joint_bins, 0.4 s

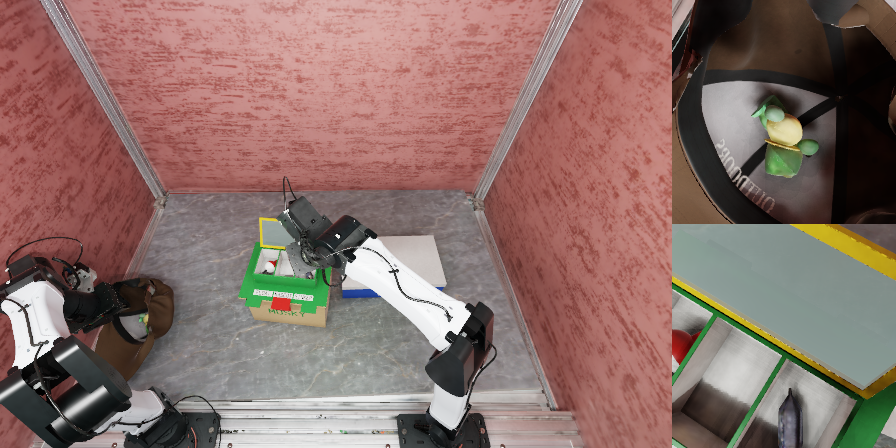R joints 49 102 109 -64 10 21, 310 9 258, 49 27 -83, 44 -90 -3, 28. L joints 47 80 66 -67 18 9, 223 456 146, 33 -11 -94, 52 -81 28, 41. Camera -117 -56 892, 63 0 -77, 0 -100 1

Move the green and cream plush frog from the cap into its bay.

101 94 124 129 62 38 76 121 135 97 169 127 120 115
